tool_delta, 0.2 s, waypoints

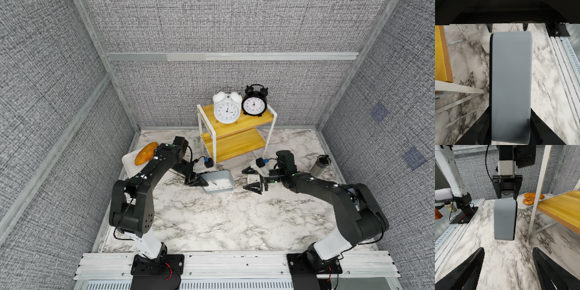R 118 723 411, -97 24 1, 3 9 100, 76. L -49 733 414, 71 70 -7, -3 -8 -100, 45. Camera 880, 0 77 64, 100 0 0

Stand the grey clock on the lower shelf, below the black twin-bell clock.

R501501504499500500501 L500500500500500500455
